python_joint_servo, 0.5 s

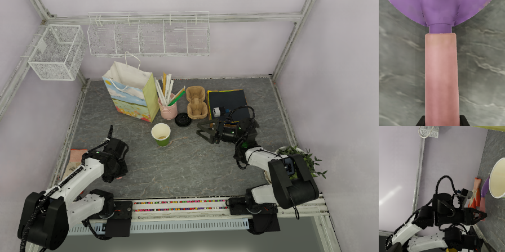R joints 14 76 23 56 -62 84, 260 -85 230, 24 97 3, 15 -1 -99, 70. L joints -17 59 26 -50 -8 -39, 154 282 35, 16 10 -98, 38 -93 -4, 26. Camera -174 -30 955, 53 -2 -85, -3 -100 0
right.servo_j([0.250, 1.335, 0.401, 0.982, -1.076, 1.458])
right.gripper.move(0.070)
left.servo_j([-0.296, 1.023, 0.456, -0.868, -0.145, -0.675])
left.gripper.move(0.026)

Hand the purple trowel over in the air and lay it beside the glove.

left.servo_j([-0.306, 1.065, 0.414, -0.735, -0.146, -0.687])
left.gripper.move(0.000)
